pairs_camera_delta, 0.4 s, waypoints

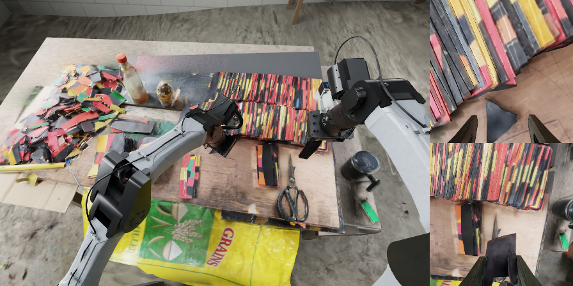R 277 -25 608, 2 22 98, 100 5 -3, 34. L 23 5 771, 21 21 96, 80 52 -29, 57. Camera 700, 0 -50 -87

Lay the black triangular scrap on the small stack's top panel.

R: position x=+0 y=+0 z=+0 rotation rx=-0.1 ry=+0.1 rz=+0.0 grip=-4 | L: position x=-6 y=+14 z=+12 rotation rx=-1.4 ry=-0.6 rz=+1.1 grip=-1
